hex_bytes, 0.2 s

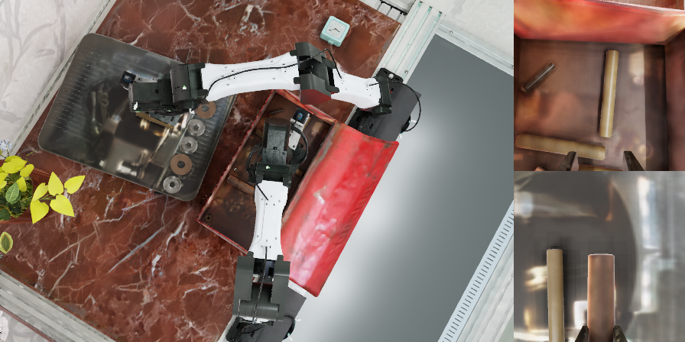R -225 1149 294, -37 91 17, 38 -2 93, 17. L 74 1216 209, 25 86 44, 88 -1 -48, 32. Camera 1292, 0 99 11, 100 0 0

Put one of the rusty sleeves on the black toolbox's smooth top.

7DB7FE8617F47DC7FEFFF7D481A8837E27FB831A88
